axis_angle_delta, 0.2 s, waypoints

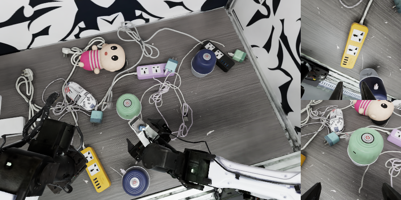R 253 -3 129, 71 38 -60, 49 -87 2, 89. L 189 198 174, -3 -1 -100, 56 -83 -1, 27. Camera 147 -4 772, 30 -9 -95, -26 -96 1

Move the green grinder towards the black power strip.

right position: 5.2 0.3 1.9; rotation: -0.20 0.33 0.92 7.0; gripper: 9.0
left position: 0.0 0.0 0.0; rotation: 0.58 -0.38 0.72 0.7; gripper: 2.8
